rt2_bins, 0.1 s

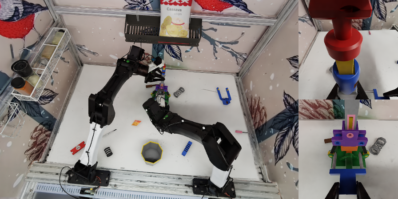R 389 -18 131, 85 -3 -53, -2 -100 2, 23. L 489 -22 231, -1 -92 -39, -100 1 -1, 18. Camera -92 14 935, 53 3 -85, 8 -100 1

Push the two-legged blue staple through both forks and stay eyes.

0 128 128 128 129 128 128 255 128 128 128 128 128 128 241
